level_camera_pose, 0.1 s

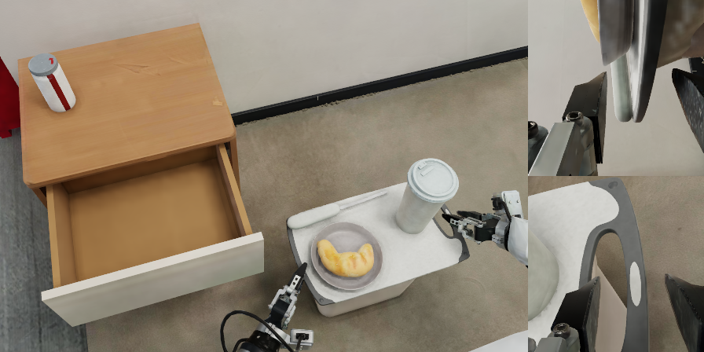R 394 910 485, -40 65 65, 92 26 31, 40. L 76 921 366, 48 0 88, 0 100 0, 38. Camera 1134, 0 84 54, 100 0 0
R599727371460565565592526531040 L519730341548500588500600500038

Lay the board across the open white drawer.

R599728372460565565592525531039 L519730342548501587500600500037
